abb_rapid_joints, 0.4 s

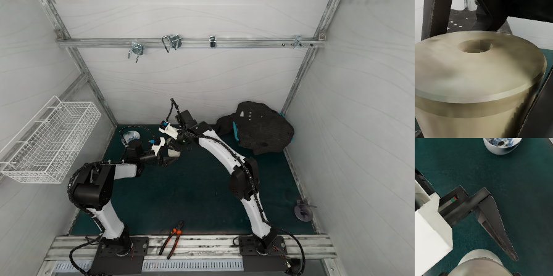R joints 40 125 127 -50 -20 -21, 401 114 225, 26 66 -71, 93 -36 1, 46. L joints -6 103 48 44 64 11, 397 110 171, 34 -93 -10, -94 -35 2, 92. Camera -129 -54 883, 65 -1 -76, -1 -100 0
T_ROB_R: MoveAbsJ [40.3,125.5,127.0,-49.8,-19.8,-21.4], vmax, fine, tool0;
T_ROB_R: g_MoveTo 45.9;
T_ROB_L: MoveAbsJ [-5.9,103.5,47.7,43.6,64.0,10.7], vmax, fine, tool0;
T_ROB_L: g_MoveTo 92.1;

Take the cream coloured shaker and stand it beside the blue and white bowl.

T_ROB_R: MoveAbsJ [40.3,125.7,127.1,-50.0,-19.6,-21.1], vmax, fine, tool0;
T_ROB_R: g_MoveTo 1.4;
T_ROB_L: MoveAbsJ [-5.9,103.8,48.9,43.7,63.9,10.7], vmax, fine, tool0;
T_ROB_L: g_MoveTo 92.8;
